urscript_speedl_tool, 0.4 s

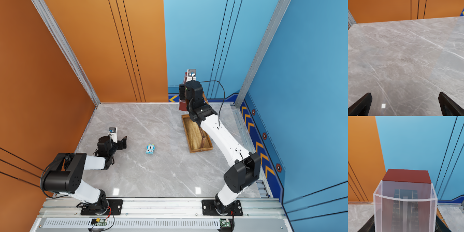R 72 474 607, -2 15 99, 100 0 2, 61. L -368 820 509, 0 44 90, 100 6 -3, 93. Camera 881, -1 77 64, 100 1 0

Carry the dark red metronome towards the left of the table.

speedl(in_tool([-0.080, -0.087, 0.011, 0.07, -0.05, 0.02]), a=5) # right
rq_move(199) # right
speedl(in_tool([0.000, 0.000, 0.000, 0.00, 0.00, 0.00]), a=5) # left
rq_move(0) # left
